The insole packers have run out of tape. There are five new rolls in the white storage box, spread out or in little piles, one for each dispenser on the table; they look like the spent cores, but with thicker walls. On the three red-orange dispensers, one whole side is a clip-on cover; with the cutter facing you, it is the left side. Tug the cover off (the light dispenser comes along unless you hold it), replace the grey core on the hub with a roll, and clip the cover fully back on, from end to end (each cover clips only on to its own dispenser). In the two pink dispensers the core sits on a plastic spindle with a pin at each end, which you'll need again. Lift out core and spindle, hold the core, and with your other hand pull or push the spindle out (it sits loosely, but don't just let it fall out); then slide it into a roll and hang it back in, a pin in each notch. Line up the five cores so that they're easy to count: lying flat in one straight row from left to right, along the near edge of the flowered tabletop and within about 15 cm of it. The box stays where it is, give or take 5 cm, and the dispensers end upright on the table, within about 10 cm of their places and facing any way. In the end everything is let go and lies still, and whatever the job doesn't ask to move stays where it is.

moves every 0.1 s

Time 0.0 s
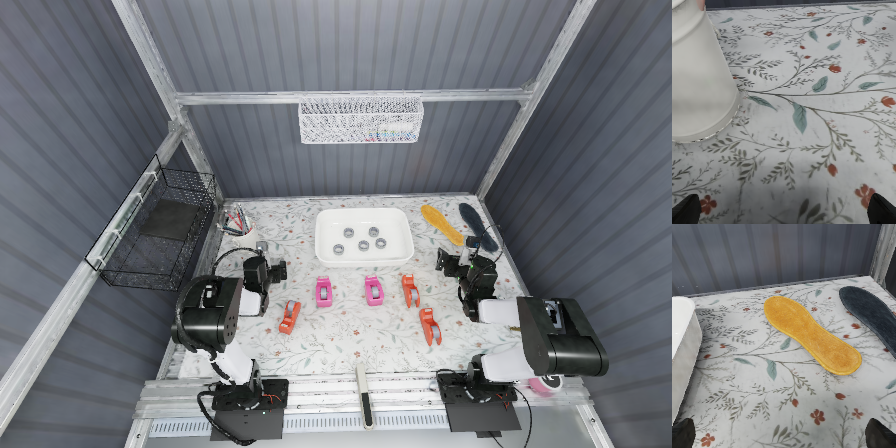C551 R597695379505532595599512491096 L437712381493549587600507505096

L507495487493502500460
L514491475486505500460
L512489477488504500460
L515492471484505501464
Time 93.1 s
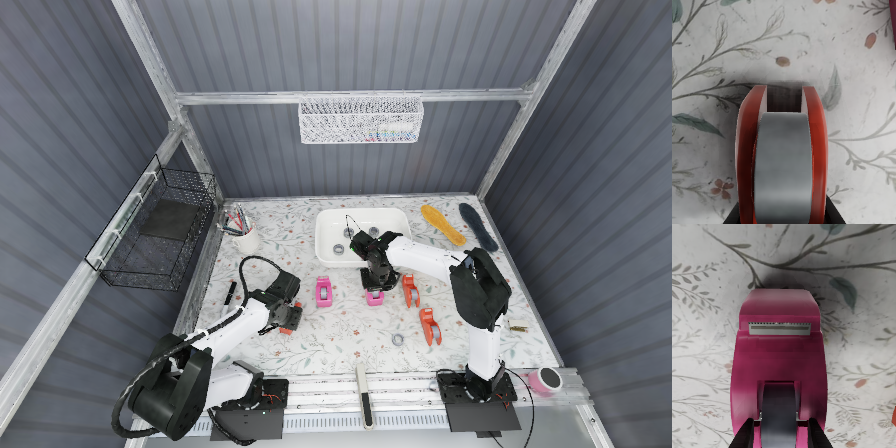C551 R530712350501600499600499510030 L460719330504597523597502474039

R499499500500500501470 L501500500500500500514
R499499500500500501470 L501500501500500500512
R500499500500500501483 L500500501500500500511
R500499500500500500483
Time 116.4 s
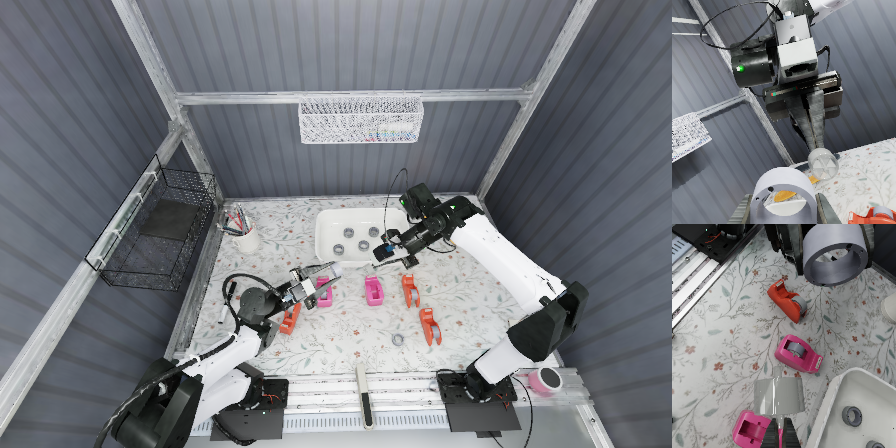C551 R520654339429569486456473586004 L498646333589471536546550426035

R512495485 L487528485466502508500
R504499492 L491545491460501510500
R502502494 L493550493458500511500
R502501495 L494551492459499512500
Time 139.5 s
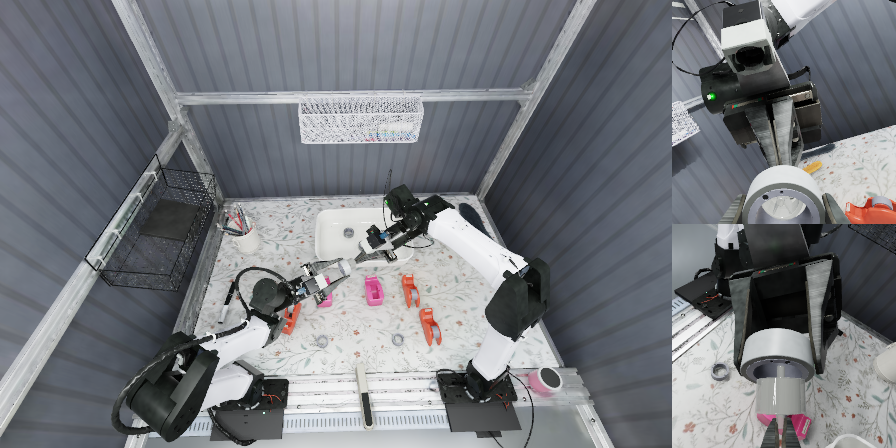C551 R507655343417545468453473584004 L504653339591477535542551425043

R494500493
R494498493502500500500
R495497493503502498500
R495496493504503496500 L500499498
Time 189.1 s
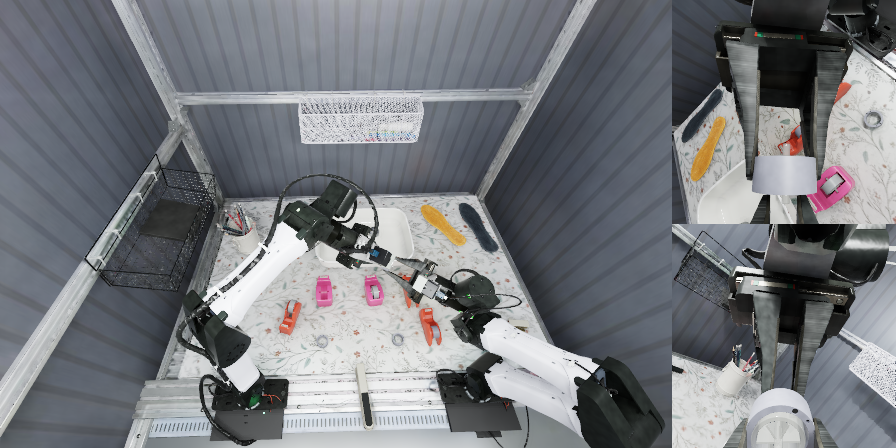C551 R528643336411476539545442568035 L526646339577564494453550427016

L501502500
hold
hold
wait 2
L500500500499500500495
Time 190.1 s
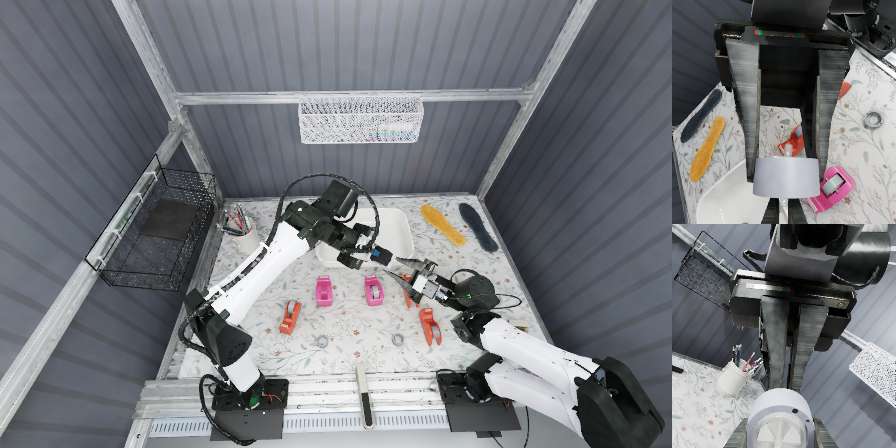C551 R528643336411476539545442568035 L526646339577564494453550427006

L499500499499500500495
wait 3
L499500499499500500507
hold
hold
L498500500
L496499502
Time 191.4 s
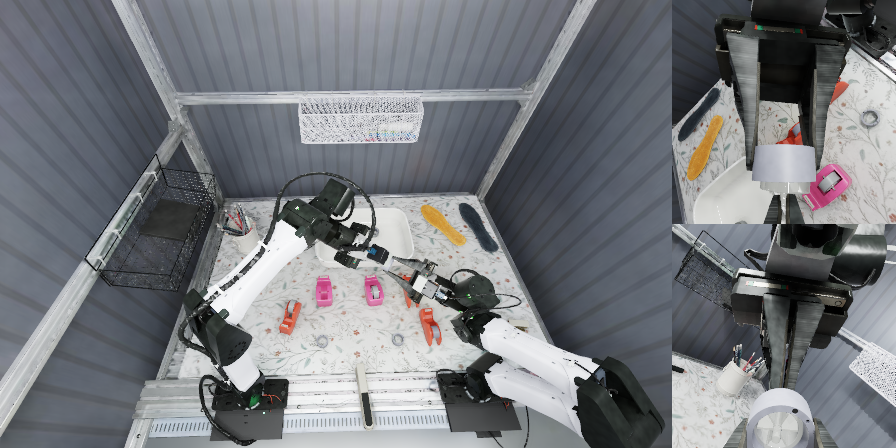C551 R528643336411476539545442568035 L524646339577564493453549426004

L493499505
L493499505501500499500
L493499505
L492499506
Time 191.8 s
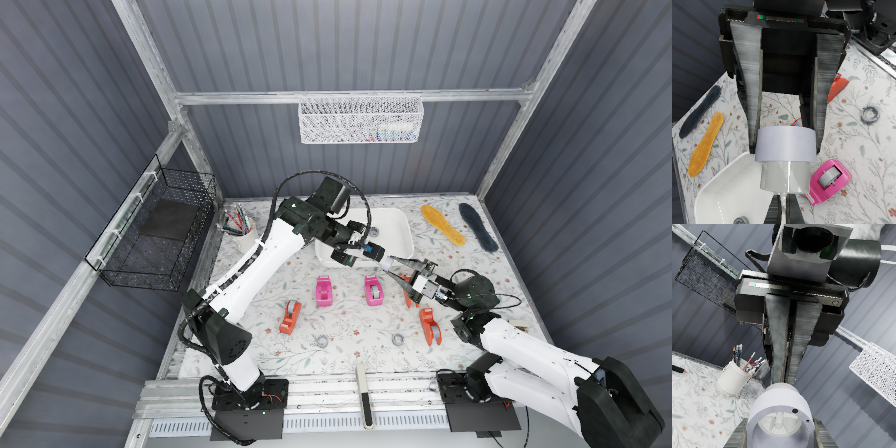C551 R528643336411476539545442568035 L523646341577564493453549426004

L492499505
L491499505
L492499505
L492498505
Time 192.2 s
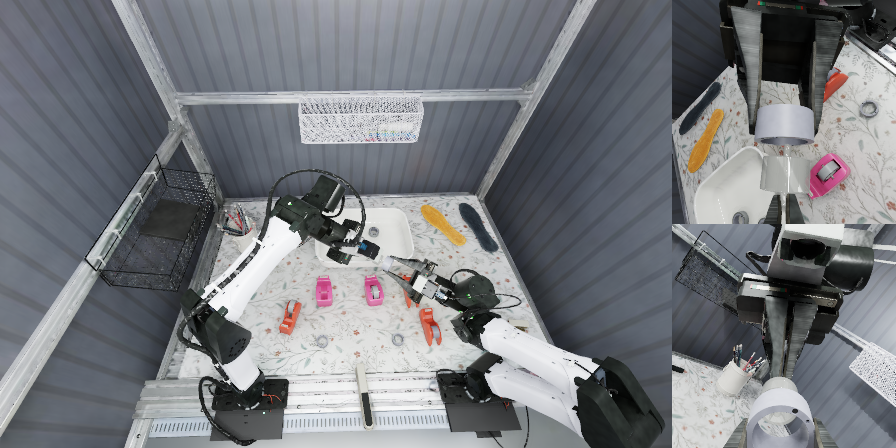C551 R528643336411476539545442568035 L520646342577564494454548426004

L495498503
L497498502
L499499501
L499499502
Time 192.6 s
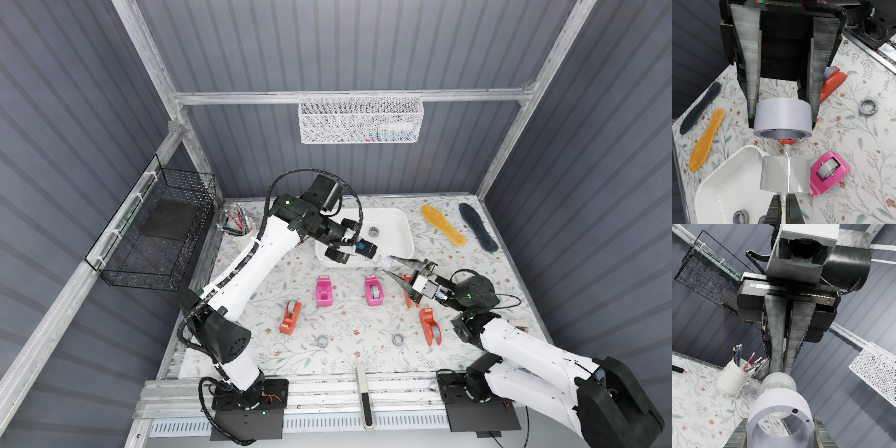C551 R528643336411476539545442568035 L519646342577564493453549426004

L499499502
L499499502
L499499502
hold
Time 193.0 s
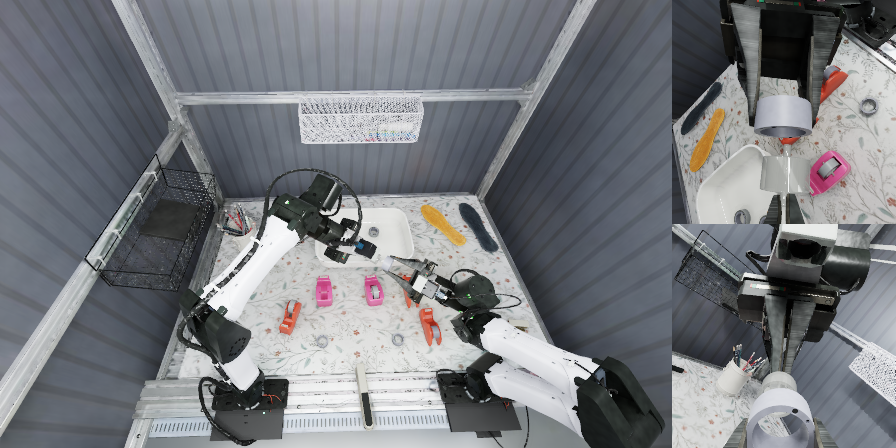C551 R528643336411476539545442568035 L519646343577563493453549427004

hold
hold
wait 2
R507501495499501500507 L491491493
R514502491 L482481485
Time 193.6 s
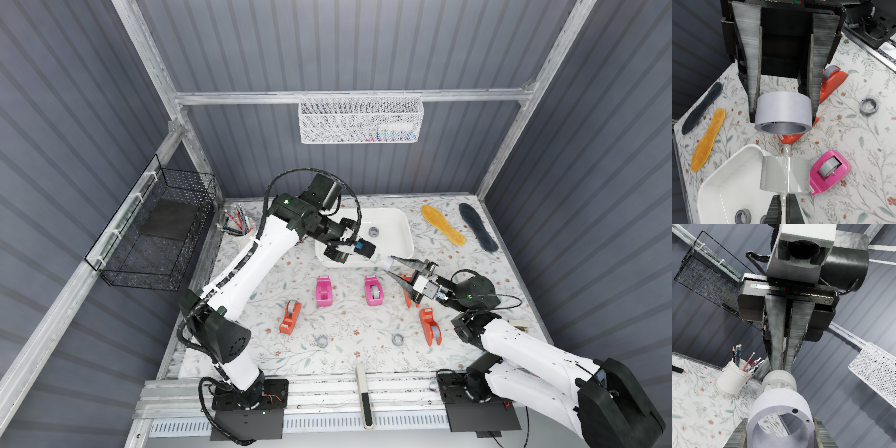C551 R529643336411475539546442567035 L518645343577564493453549426004

R515503490498501499500 L481479483
R511513489491502494500 L476473477
R506525487482503488500 L473469472
R505536487476505484500 L478477477
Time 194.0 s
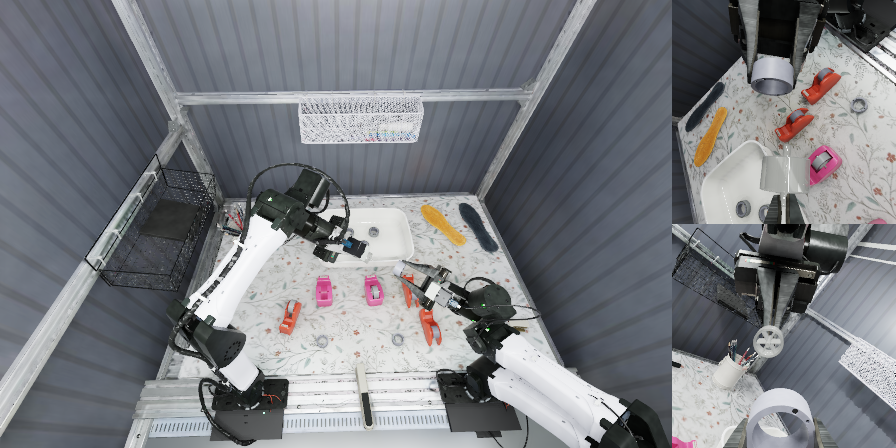C551 R534642331413478544548442566035 L512638339577563495454550427004

R504542489473507481500 L486486482
R501546494471508480500 L493495488
R500550496471510479500 L496499492
R501551495472511479500 L497498494
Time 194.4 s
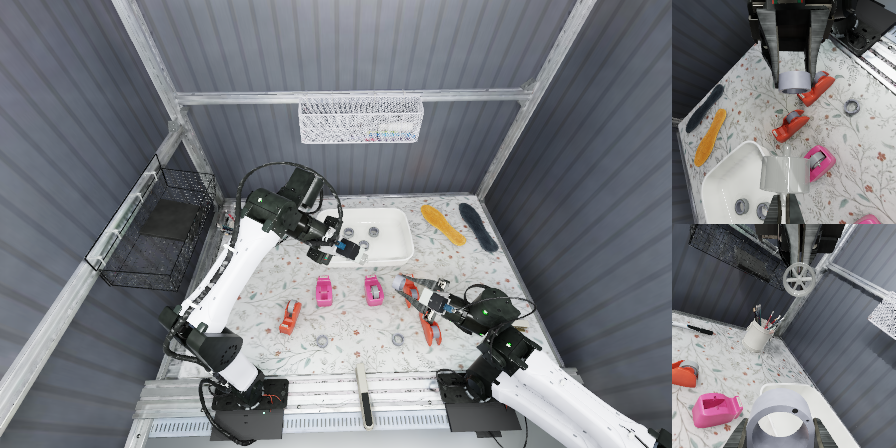C551 R534652327414502550543452576035 L510636336577563494453549427004

R502548494474512479500 L498498495
R503543495475513480500 L498498496
R504539496476513482500 L499497496
R503539497476513482500 L499498497
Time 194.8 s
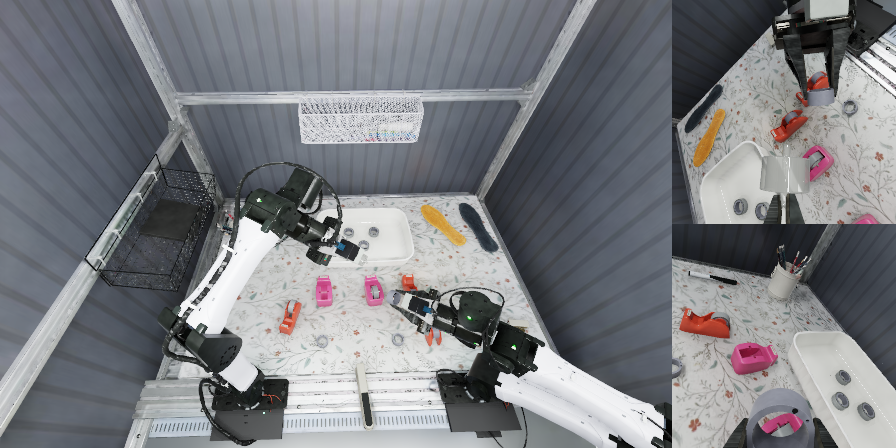C551 R533665324421531553541462583035 L509636335577563494453549427004

R503539496476514483500 L499499498
R502536494477513484500
R501534493478513485500
R501532494479513486500 L501502500
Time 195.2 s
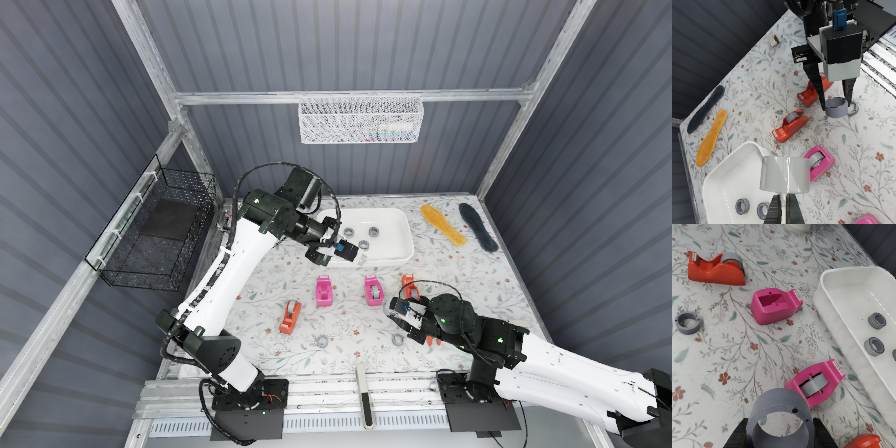C551 R532679322435557551543473586035 L509635335577563494454550427004

R500531493479513486500 L501502500
R499530492479513487500 L501502500
R497530490479512487500 L500502500
R496531489479512487500 L500502501
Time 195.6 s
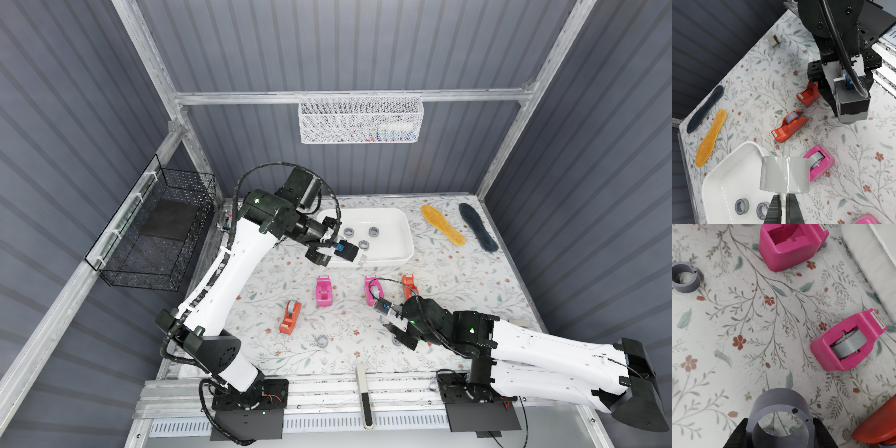C551 R532692319453578542549483586035 L509635335577563494454550427004

R496531489479511487500
R495533489479511487500
R495535488478510487500
R494536486478509489500
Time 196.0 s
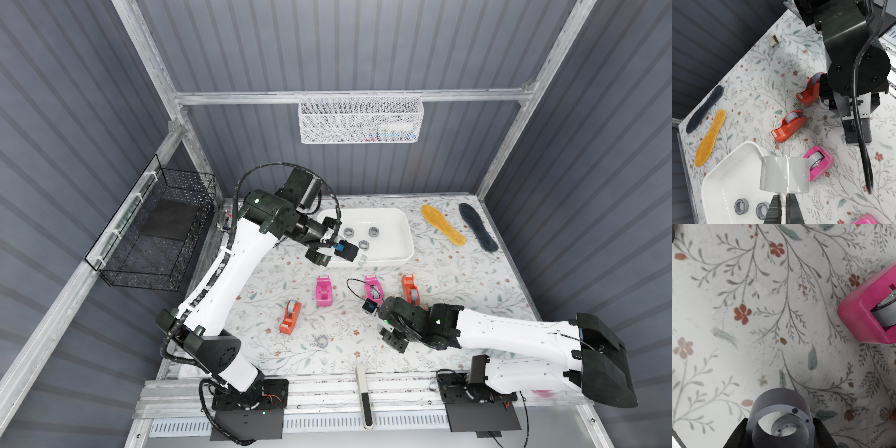C551 R531705318472591530556490582035 L509635335577563494453550427004

R494533487480508491500
R494528488483507493500
R494522490487505496500
R494517493491504499500
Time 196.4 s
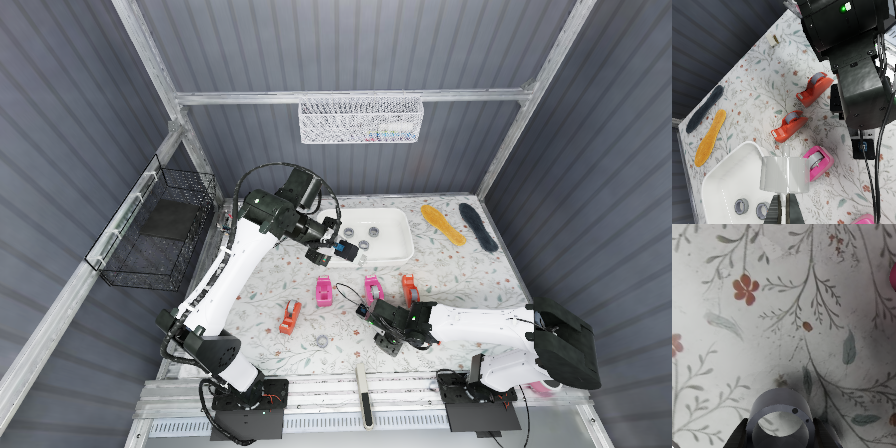C551 R531715315483597519560495580035 L509635335577563494453550427004

R494510496494503501500
R495509497496502502500
R497510496496501501500
R499513495496501500500
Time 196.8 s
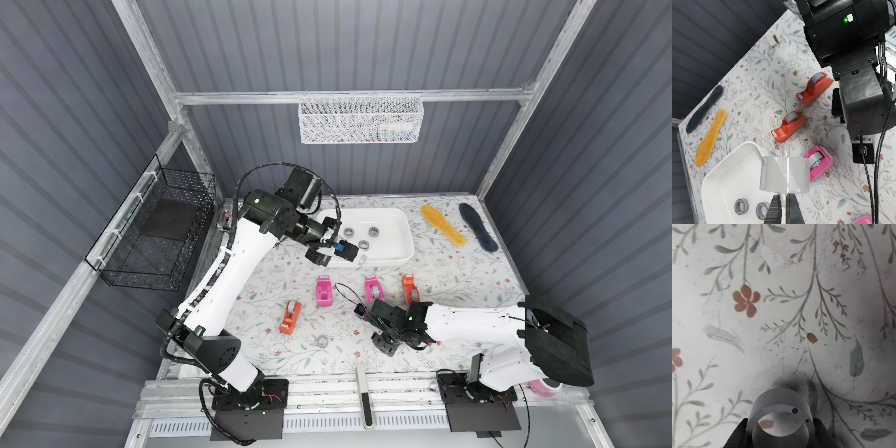C551 R529717315481596519561497579035 L509635335577563494453550427004

R501515494496501499500
R502512494496501499500
R501510494496500499500
R501509495496500499500
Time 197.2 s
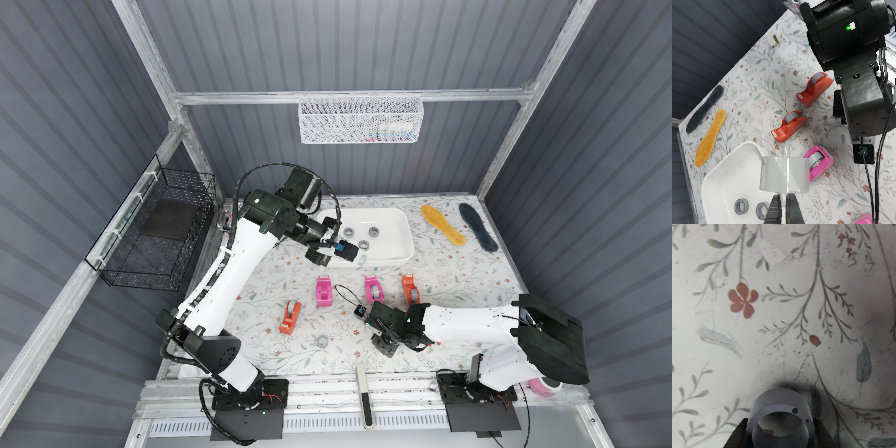C551 R529719315481596519562497579035 L509635335577563494453550427004

R501510494496500499500
R502511494496500499500
R502509493496500499500
R502508494496500499500
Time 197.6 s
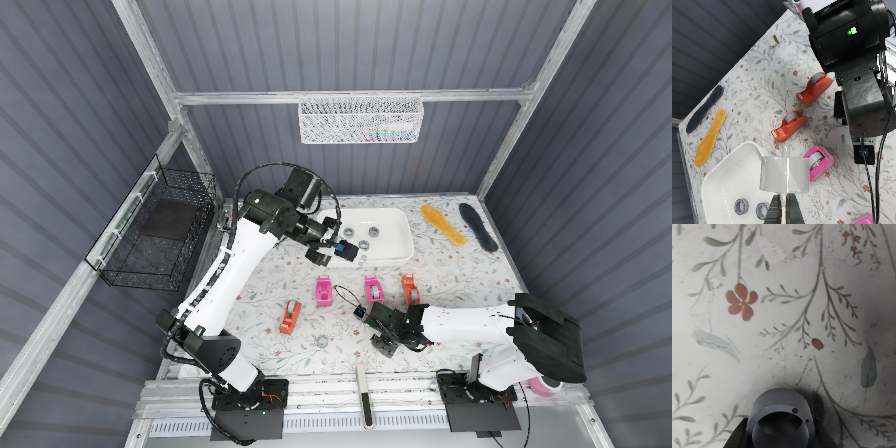C551 R529720316481596519562497579035 L509636335577563494453550427004

R502506494496500499500
R503506494496500499500
R503506493495500498500
R503506493495500498500
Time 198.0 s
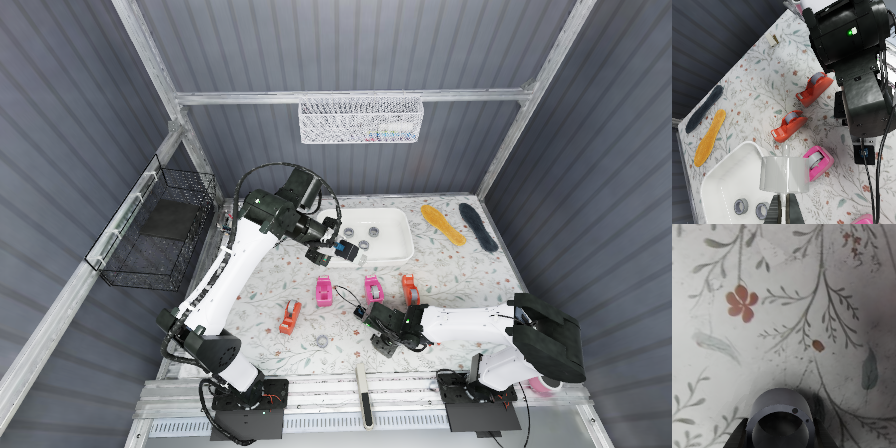C551 R529721315481596518562497579035 L509636335577563494453550427004

R503505494496500498500
R503503496
R503502496
R503502497
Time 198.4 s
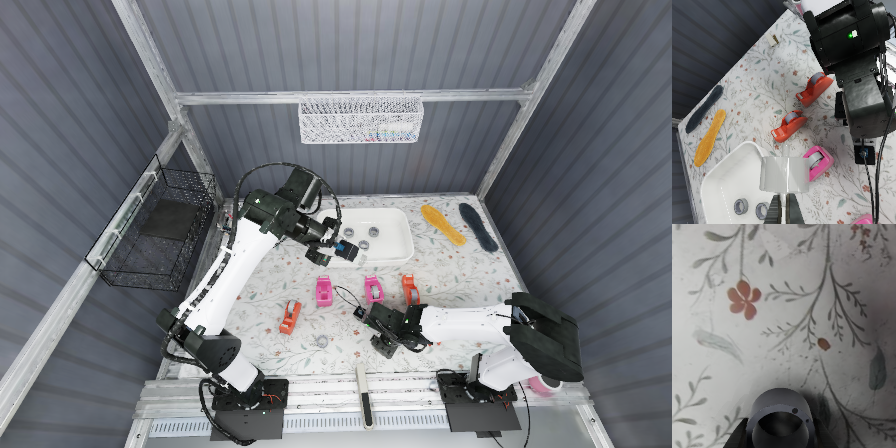C551 R529721315481597517562499578035 L509636335577563494453550427004

R503502497
R502502497
R501501498
R502501498
R502501498
R501501498
R502501498
R502501499
R502501499
R502501499
R502501499
R502501499
R502501499500500500514
R502501499500500500511
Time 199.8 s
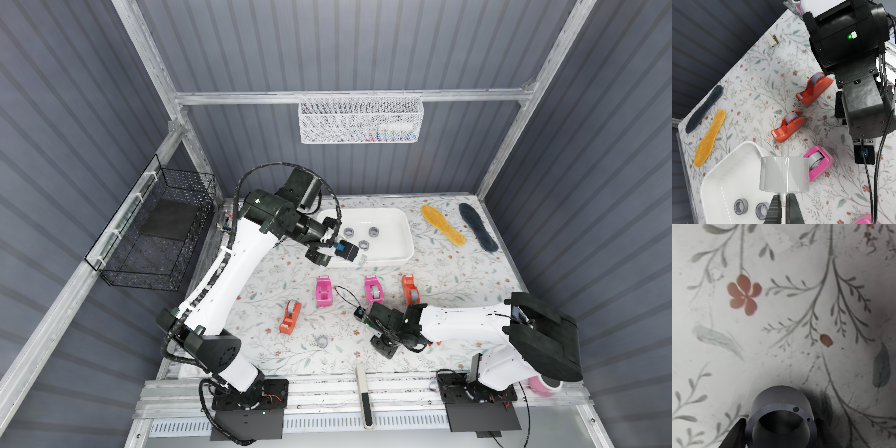C551 R530722314483597514562499578043 L509636335577563494453550427004

R500500501500500500506
R496497505503500502500
R495497505503500503500
R495497505503500503500
R496487504502500502500
R496477504502500502500
R496467504502500502500
